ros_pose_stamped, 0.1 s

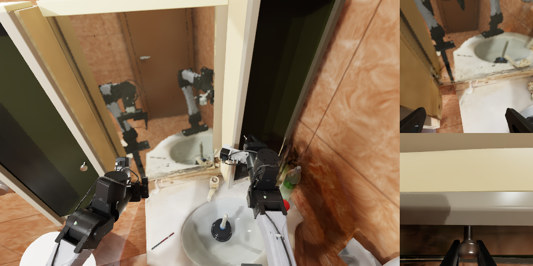R 381 -253 403, 99 -8 -8, 8 3 100, 20. L 280 176 316, 84 1 -54, 0 -100 -1, 92. Camera -69 -60 895, 71 -1 -71, -3 -100 -1
right_pose: {position: {x: 0.3807, y: -0.2533, z: 0.4034}, orientation: {x: 0.529, y: 0.508, z: 0.453, w: 0.507}}
right_gripper: {position: 0.0198}
left_pose: {position: {x: 0.2796, y: 0.1758, z: 0.3164}, orientation: {x: -0.879, y: 0.003, z: -0.477, w: 0.007}}
left_gripper: {position: 0.0920}

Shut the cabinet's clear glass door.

right_pose: {position: {x: 0.3840, y: -0.2430, z: 0.4022}, orientation: {x: 0.524, y: 0.521, z: 0.466, w: 0.486}}
right_gripper: {position: 0.0069}
left_pose: {position: {x: 0.2795, y: 0.1759, z: 0.3167}, orientation: {x: -0.879, y: 0.002, z: -0.478, w: 0.007}}
